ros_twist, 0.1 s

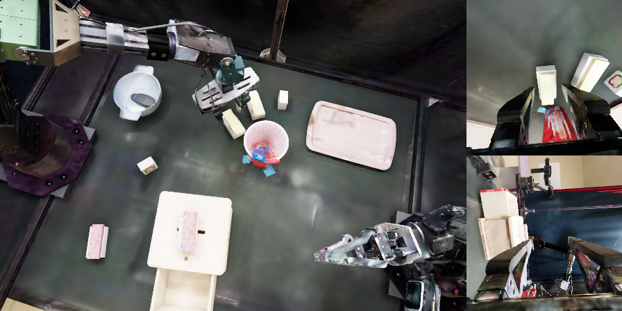R -72 -185 225, -50 87 -1, 0 1 100, 58. L 214 58 47, -2 -4 -100, 71 -70 2, 41. Camera -116 -45 723, 32 9 -94, 27 -96 0

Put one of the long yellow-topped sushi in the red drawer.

right_twist: {linear: {x: 0.000, y: 0.000, z: 0.000}, angular: {x: 0.00, y: 0.00, z: 0.00}}
right_gripper: {position: 0.058}
left_twist: {linear: {x: -0.002, y: 0.000, z: -0.016}, angular: {x: 0.00, y: 0.00, z: 0.00}}
left_gripper: {position: 0.042}
